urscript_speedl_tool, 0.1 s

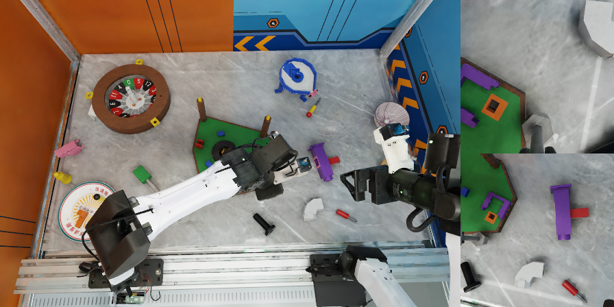R 297 571 169, -23 86 45, 97 16 20, 93. L 123 720 191, 43 90 9, 23 -1 -97, 10. Camera 837, 0 93 36, 100 0 0

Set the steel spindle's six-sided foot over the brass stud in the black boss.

speedl(in_tool([0.042, -0.073, 0.061, 0.66, 0.54, -0.84]), a=5) # right
rq_move(0) # right
speedl(in_tool([-0.057, -0.229, -0.084, 0.44, 0.02, -0.82]), a=5) # left
rq_move(255) # left
